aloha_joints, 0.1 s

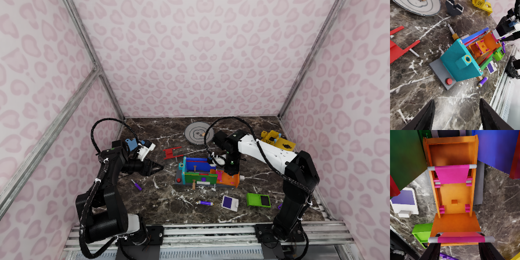R joints 39 103 84 -74 6 -39, 258 -120 113, 1 -12 -99, 98 -20 3, 42. L joints 16 78 54 -64 55 45, 253 234 167, 25 -78 -57, -58 -59 55, 57. Camera -140 64 874, 66 -1 -75, -2 -100 0
[0.283, 1.353, 0.944, -1.110, 0.966, 0.784, 0.60, 0.676, 1.790, 1.461, -1.290, 0.102, -0.686, 0.44]

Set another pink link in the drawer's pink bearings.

[0.283, 1.353, 0.944, -1.110, 0.966, 0.784, 0.62, 0.665, 1.801, 1.366, -1.196, 0.099, -0.695, 0.00]
